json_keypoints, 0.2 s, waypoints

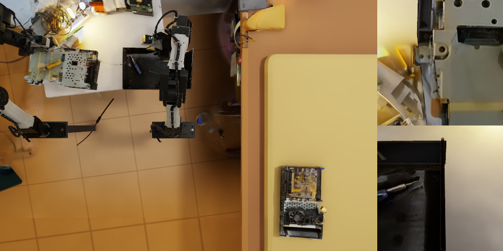R 365 -206 110, 1 84 -54, 100 -1 0, 3. L 348 234 148, -10 -52 -85, -100 7 7, 7. Camera 24 -369 1300, 0 -1 -100, 0 -100 1
{"right": {"points": [363.6, -307.0, 175.3, 353.4, -206.1, 110.2, 376.1, -206.3, 110.2]}, "left": {"points": [359.2, 296.7, 250.2, 334.2, 235.0, 149.4, 361.2, 233.1, 147.5]}}

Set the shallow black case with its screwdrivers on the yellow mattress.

{"right": {"points": [363.0, -316.4, 173.5, 350.0, -214.0, 111.4, 369.9, -213.9, 110.7]}, "left": {"points": [359.9, 296.4, 251.0, 338.1, 232.8, 151.1, 358.0, 231.3, 149.7]}}
